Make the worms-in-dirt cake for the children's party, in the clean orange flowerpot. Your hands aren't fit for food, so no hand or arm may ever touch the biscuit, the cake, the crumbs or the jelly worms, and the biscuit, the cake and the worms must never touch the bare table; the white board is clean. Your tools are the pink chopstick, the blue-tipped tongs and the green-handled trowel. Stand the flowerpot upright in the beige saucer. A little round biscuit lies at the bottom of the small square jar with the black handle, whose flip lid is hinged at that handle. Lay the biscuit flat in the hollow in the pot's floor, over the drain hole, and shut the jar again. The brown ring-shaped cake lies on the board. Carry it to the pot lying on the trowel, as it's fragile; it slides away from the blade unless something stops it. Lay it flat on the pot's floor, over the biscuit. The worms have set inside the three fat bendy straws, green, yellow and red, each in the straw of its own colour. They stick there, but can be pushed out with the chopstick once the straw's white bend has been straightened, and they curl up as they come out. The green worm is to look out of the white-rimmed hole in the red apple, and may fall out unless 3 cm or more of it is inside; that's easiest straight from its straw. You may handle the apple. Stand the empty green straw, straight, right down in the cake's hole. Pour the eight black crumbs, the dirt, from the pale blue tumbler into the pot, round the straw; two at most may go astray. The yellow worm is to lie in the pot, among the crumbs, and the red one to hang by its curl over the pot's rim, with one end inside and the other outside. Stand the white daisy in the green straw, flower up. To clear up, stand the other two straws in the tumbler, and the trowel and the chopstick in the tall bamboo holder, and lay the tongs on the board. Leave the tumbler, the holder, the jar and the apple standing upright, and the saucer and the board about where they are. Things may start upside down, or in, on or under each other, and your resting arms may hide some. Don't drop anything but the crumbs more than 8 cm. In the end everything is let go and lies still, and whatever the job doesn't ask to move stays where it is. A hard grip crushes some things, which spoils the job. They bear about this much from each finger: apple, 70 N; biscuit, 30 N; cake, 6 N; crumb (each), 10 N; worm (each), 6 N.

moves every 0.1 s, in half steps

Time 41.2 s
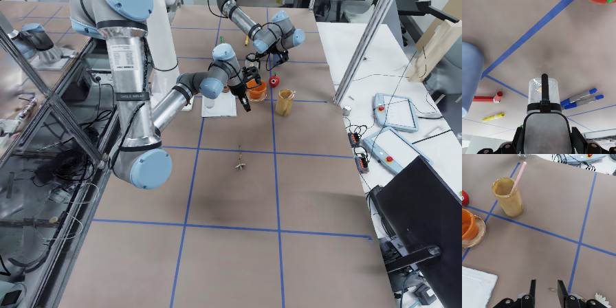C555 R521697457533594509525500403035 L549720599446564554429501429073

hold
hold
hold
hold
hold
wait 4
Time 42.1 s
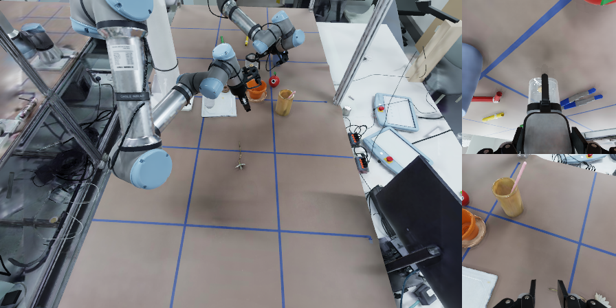C555 R521697457533594509525500403035 L548720599446564555429501430073

hold
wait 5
L502498501500500500515
L502498501500500500515
L502498501500500500515
L502498501500500500515
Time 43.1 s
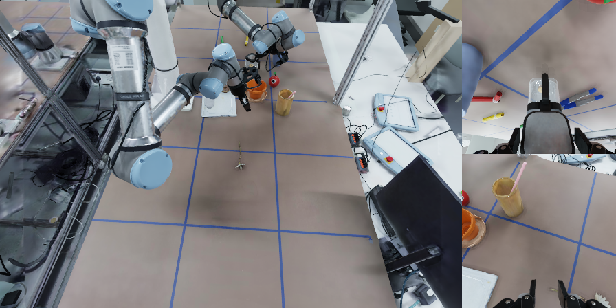C555 R521697457533594509525500403035 L548720599446564555429501430084

L500500500500500500507
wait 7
L506480494
L511462487
L520426479496502499500
L530394474494502498500
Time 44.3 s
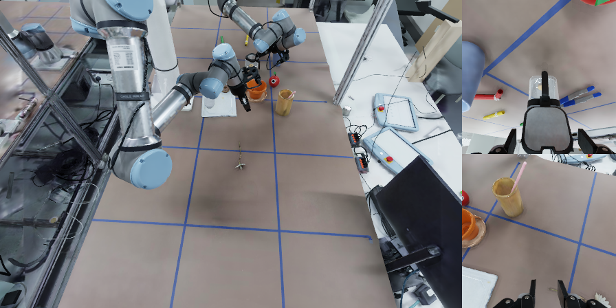C555 R521697457533594509525500403035 L549717598446564555429501429088

L516390495476510490500
L500396517457516483500
L481420544443522476500
L462446567433524473500
L450466578428526469500
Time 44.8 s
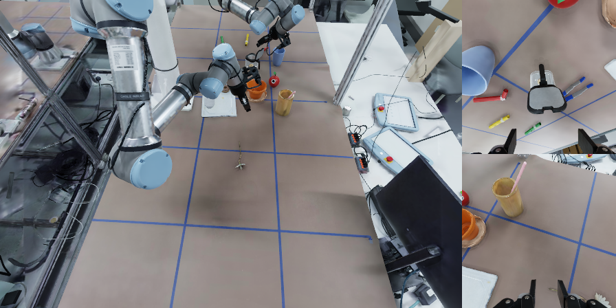C555 R521697457533594509525500403035 L549703601457579543423492436088

L443480580426528468500
L434494575424528468500
L430504569424528468500
L424518556422528467495
L420528549422528467495
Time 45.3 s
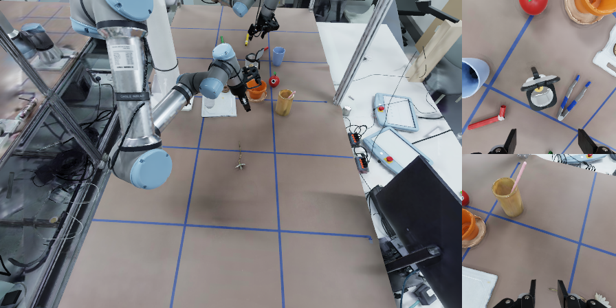C555 R521697457533594509525500403035 L541704611476596513413484453088

L414544536422528467491
L406556527424528468491
L399572516424530470491
L394584508424530470492
L391594503422530469490
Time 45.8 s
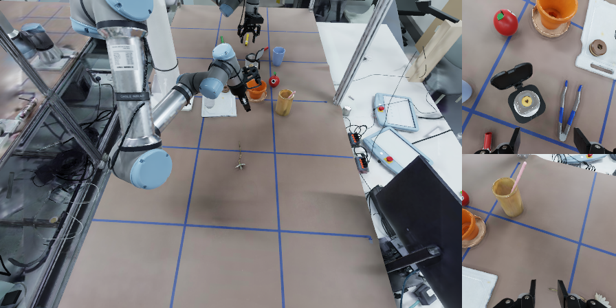C555 R521697457533594509525500403035 L529713615492597478405485472076

L387606502420530468491
L383612502418530468490
L377616502414530466491
L382610504420528468492
L389600504423526471493
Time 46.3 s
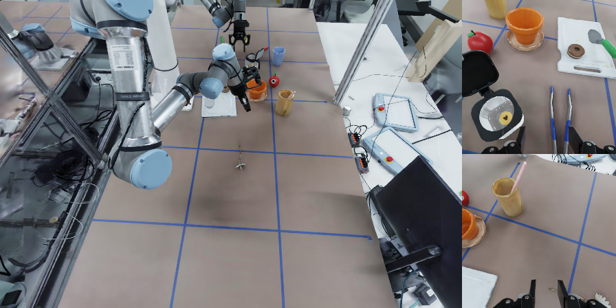C555 R521697457533594509525500403035 L516727613500585447401493489065

L409576507440520477500
L434550509456514485500
L457528508474508491500
L477514507487504495500
L488508504494502498500
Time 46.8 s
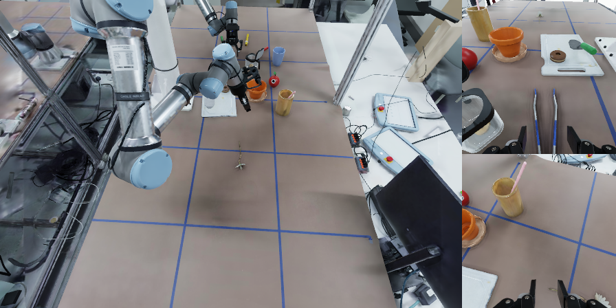C555 R521697457533594509525500403035 L506735614502571430400500498062

L494504504
L497502503
hold
hold
hold
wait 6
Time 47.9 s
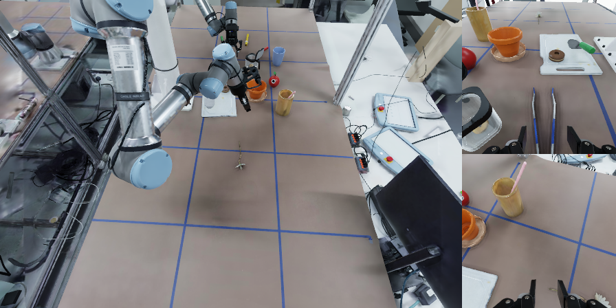C555 R521697457533594509525500403035 L506735614501571429400500498062

L503504486
L503510472
L503532467500502500500
L501552466
L500562477
L500562483
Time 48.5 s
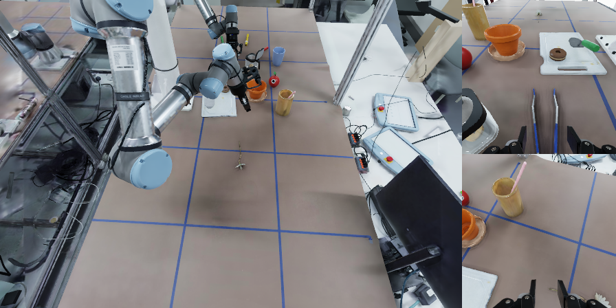C555 R521697457533594509525500403035 L506740610501571429400500498062

L499558491
L499554496
L499540497
L499526497
L499516497
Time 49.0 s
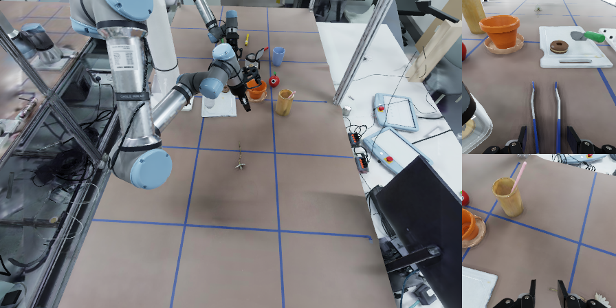C555 R521697457533594509525500403035 L506747610501571429400500499062

L499508497
L500506500500500500474
L500504500500500500474
L500502500500500500474
hold
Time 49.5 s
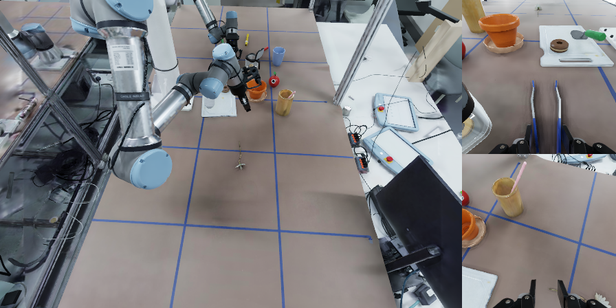C555 R521697457533594509525500403035 L506748610501571429400500499042

L500500500500500500490
hold
hold
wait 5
L500478500
L500456500
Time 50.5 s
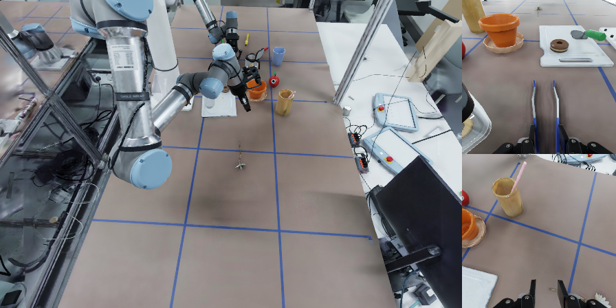C555 R521697457533594509525500403035 L506747609501571429400500499037

L500416500
L500382500
L504354499505504498500
L508334501513508494500
L521340501531518483500
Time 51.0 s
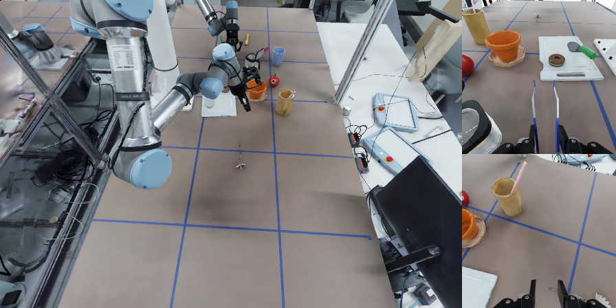C555 R521697457533594509525500403035 L507730609501573431400501500037

L532352500546526476500
L542378502560532468500
L546400501569536465500
L549416504574538462500
L551424505577540461500
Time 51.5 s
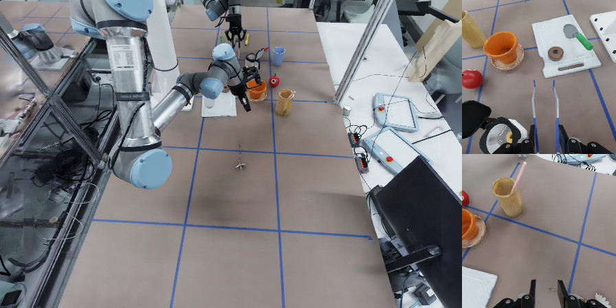C555 R521697457533594509525500403035 L513713609505590456403514518037

L551428505577542461500
L551430505579542461500
L551432505579542461500
L551432505579542461500
L552432503579542461500
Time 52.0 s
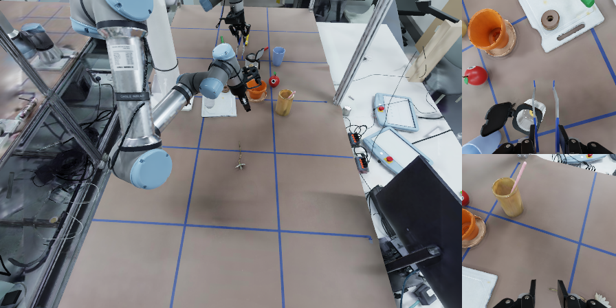C555 R521697457533594509525500403035 L521704609519598492413520545037

L554430502579542460500
L555438500579542461500
L558446499577542461500
L563470496574540462500
L568490494572540463500
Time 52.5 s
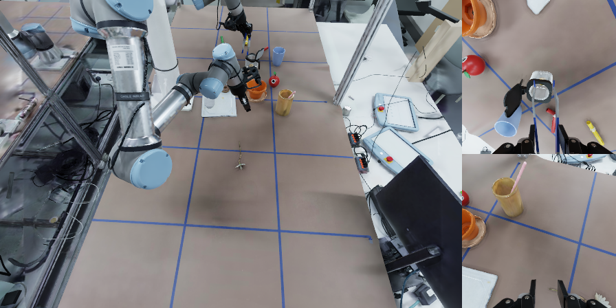C555 R521697457533594509525500403035 L530696610540588524429513569037

L568516494566536468500
L566534493559532470500
L549532493543522479500
L532524494528514486500
L517514493515508493500
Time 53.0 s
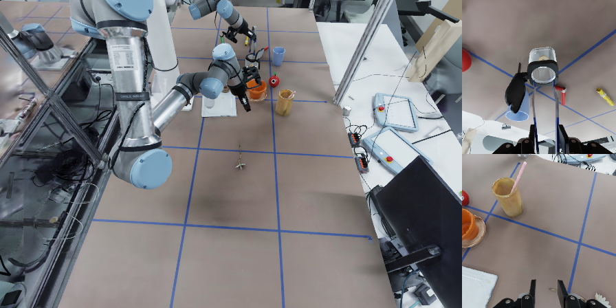C555 R521697457533594509525500403035 L538699609556573540441501581037

L508508494508504496500
L503504497
hold
hold
hold
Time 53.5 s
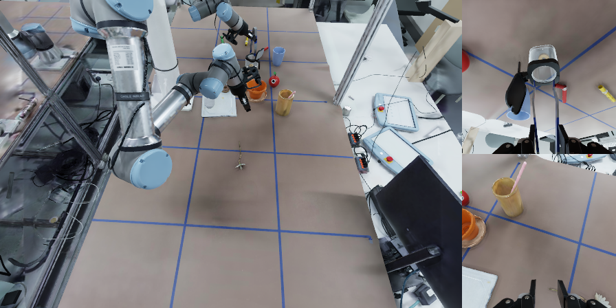C555 R521697457533594509525500403035 L539700609557571541442500581037

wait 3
L499514502501500498500
L499530502501500496500
L499548504
L499562504
L499568504
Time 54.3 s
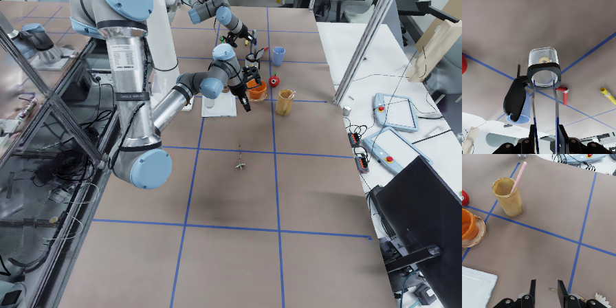C555 R521697457533594509525500403035 L539705609558570541442501582037

L499572504
L499572504
L499570504
L499564504
L499558504
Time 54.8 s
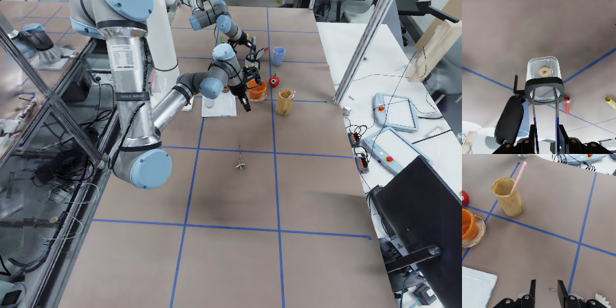C555 R521697457533594509525500403035 L539715609559570541442501582037

L499550504
L499542502
L499538502
L499534502
L499526502
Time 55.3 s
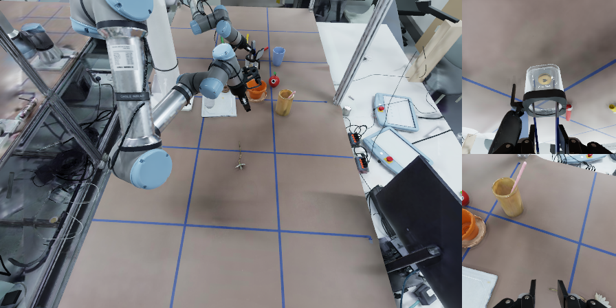C555 R521697457533594509525500403035 L539721609559570541442501582037

L499518502
L501510503
L501506503
L501502503503500499493
L499502502502500501493
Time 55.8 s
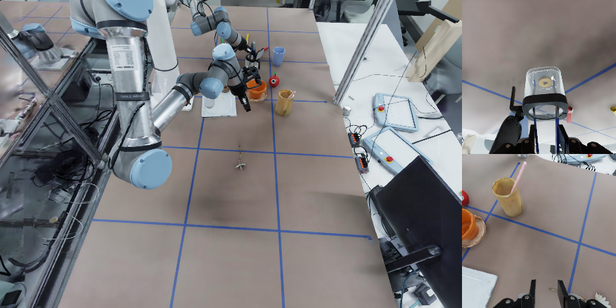C555 R521697457533594509525500403035 L539723609559569541442501582037

L499500502502500501493
hold
hold
hold
hold
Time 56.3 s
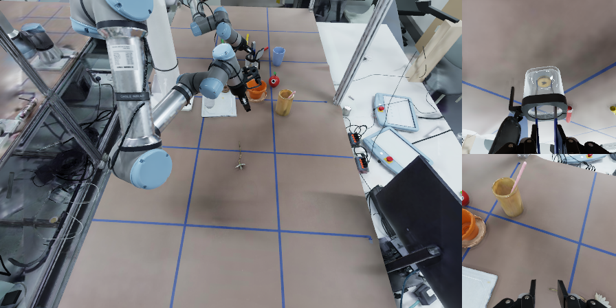C555 R521697457533594509525500403035 L539723609559569542442500582032

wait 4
L500484500
L500468500
L503450499
L504434499
L505420498
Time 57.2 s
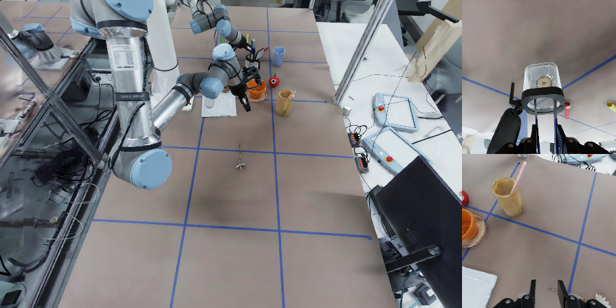C555 R521697457533594509525500403035 L538720609558569542442499582032

L503412497
L503402497
L503396497
L503400499
L503406499
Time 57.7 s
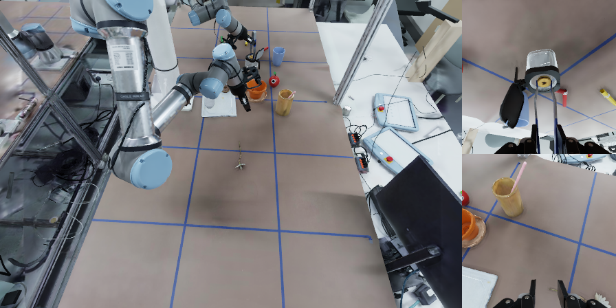C555 R521697457533594509525500403035 L538705609558569542442499582032

L503430499
L504452499
L504470499
L504484499
L503490499
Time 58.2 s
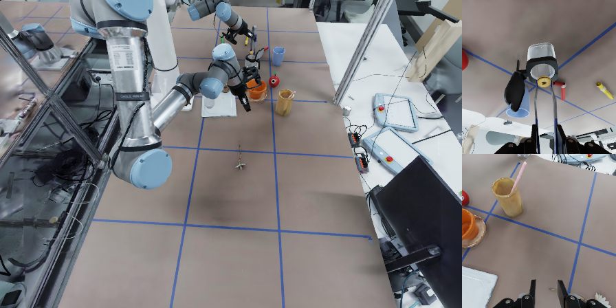C555 R521697457533594509525500403035 L539699609558570542442499582032

L503494499
L503494499
L503496499
hold
hold
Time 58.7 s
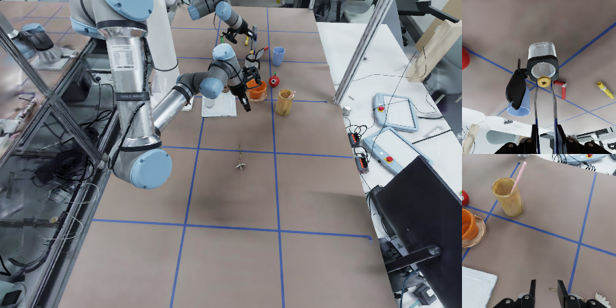C555 R521697457533594509525500403035 L539698609559569542442500582032

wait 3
L487500483498496499500
L474500466497492501500
L456498432497484501500
L441498401497478503500
L442498374497474503500
L449496353497472503500
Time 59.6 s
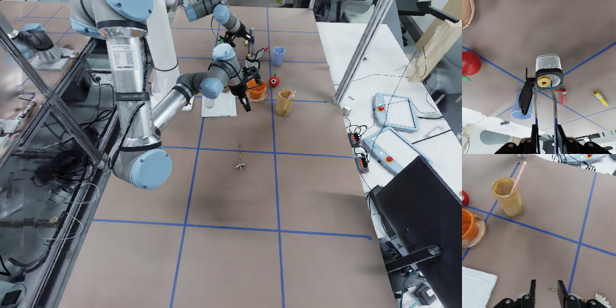C555 R521697457533594509525500403035 L533697598555570545436501576032

L472498340499474504500
L492498332499476504500
L510500328499478502500
L524502326499478502500
L534502326500480500500
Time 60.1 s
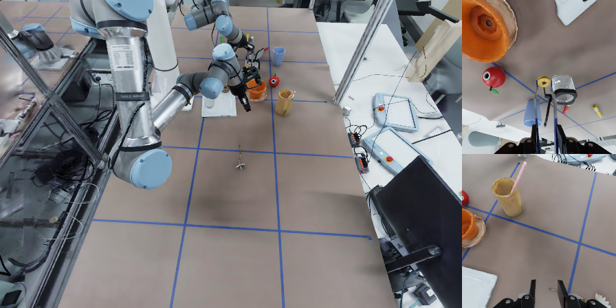C555 R521697457533594509525500403035 L532697573548572551427501568032

L539500325502480501500
L541500326502480501500
L542500328502480501500
L538500346500482500500
L533500366500484500500
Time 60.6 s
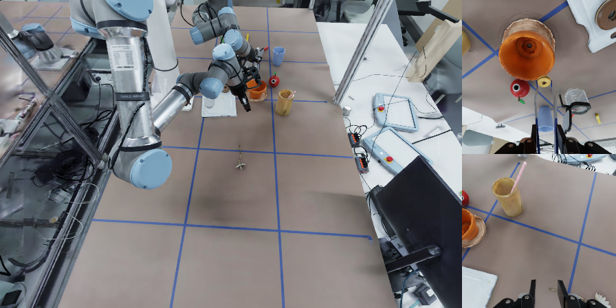C555 R521697457533594509525500403035 L538698547543571556420501560032

L524500405500490500500
L514500439500494500500
L507500467
L503500484
L503500492
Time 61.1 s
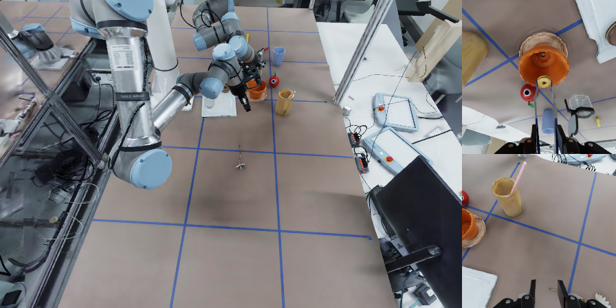C555 R521697457533594509525500403035 L541698538541571557418501557032

L501500496
hold
hold
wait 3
L499518502
L497536501502500501500
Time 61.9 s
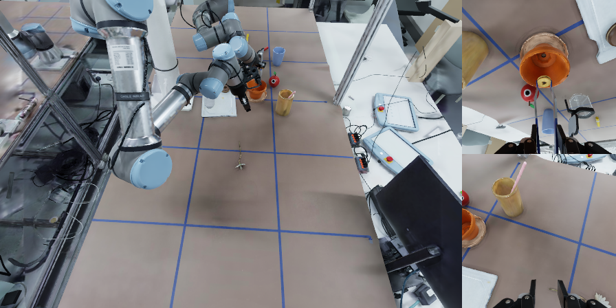C555 R521697457533594509525500403035 L541698537541571557418501557032

L497566501504498499500
L495596502
L495604502
L495606502504500499500
L495590502
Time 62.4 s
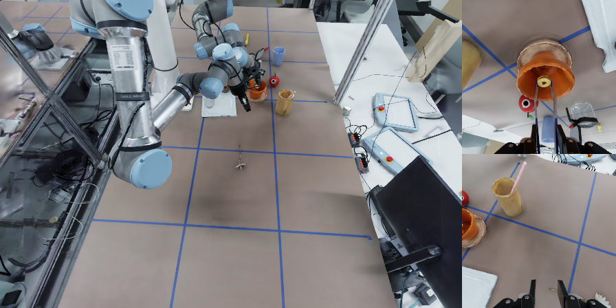C555 R521697457533594509525500403035 L541710537540570559418500557032

L497576503
L497562503
L497552503
L497538503
L497526503
